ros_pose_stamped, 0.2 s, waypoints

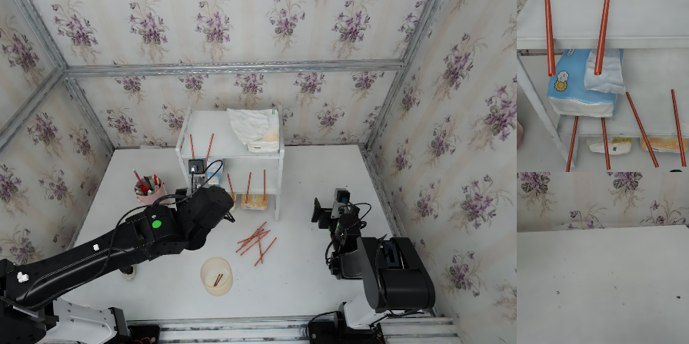R 367 -313 126, 98 -3 -19, -4 -100 -4, 93. L 282 62 320, 91 2 -42, 1 -100 -2, 64. Camera -128 -65 875, 64 -1 -77, -2 -100 0
right_pose: {position: {x: 0.3672, y: -0.3128, z: 0.1260}, orientation: {x: -0.771, y: 0.027, z: -0.637, w: 0.004}}
right_gripper: {position: 0.0934}
left_pose: {position: {x: 0.2822, y: 0.0624, z: 0.3203}, orientation: {x: -0.841, y: 0.004, z: -0.540, w: 0.012}}
left_gripper: {position: 0.0644}

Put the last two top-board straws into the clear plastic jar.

right_pose: {position: {x: 0.3673, y: -0.3128, z: 0.1262}, orientation: {x: -0.770, y: 0.027, z: -0.637, w: 0.004}}
left_pose: {position: {x: 0.3331, y: 0.0724, z: 0.3388}, orientation: {x: -0.809, y: -0.018, z: -0.588, w: 0.016}}
left_gripper: {position: 0.0657}
